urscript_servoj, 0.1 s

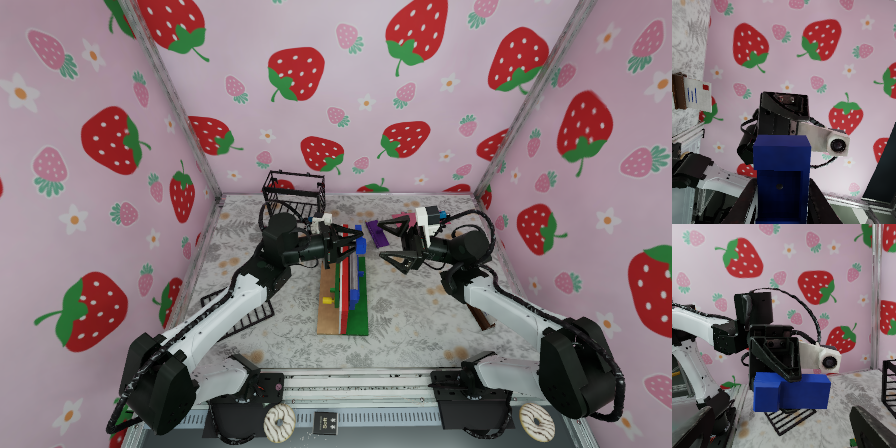R joints 21 73 39 57 -61 29, 250 -52 362, 10 97 20, 99 -7 -14, 91. L joints -32 70 53 12 44 -98, 259 7 348, 24 -97 -6, 21 -1 98, 29. Camera -117 65 878, 62 -1 -78, -1 -100 0
servoj([0.3648, 1.2670, 0.6891, 1.0031, -1.0639, 0.5133]) # right
rq_move(2) # right
servoj([-0.5513, 1.2230, 0.9266, 0.2125, 0.7728, -1.7022]) # left
rq_move(173) # left

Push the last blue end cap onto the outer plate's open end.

rq_move(1) # right
servoj([-0.5539, 1.2140, 0.9348, 0.2914, 0.7958, -1.7131]) # left
rq_move(255) # left
